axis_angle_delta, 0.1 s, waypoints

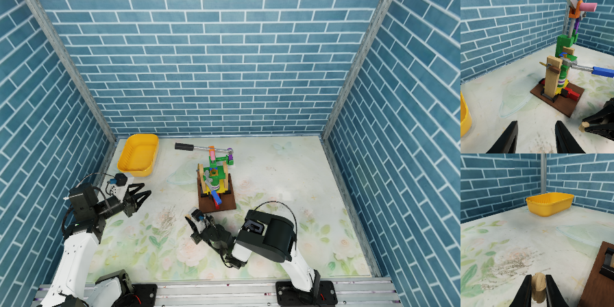R 248 106 80, 67 73 -13, 74 -67 -1, 16. L 288 246 225, 68 -68 -27, -70 -71 1, 40. Camera -126 -45 914, 64 -1 -77, -2 -100 0

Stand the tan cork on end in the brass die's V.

right position: -0.9 -2.1 5.5; rotation: -0.93 0.33 -0.17 6.0; gripper: 1.4
left position: -0.1 0.0 -0.1; rotation: 0.71 0.29 0.65 0.3; gripper: 4.1
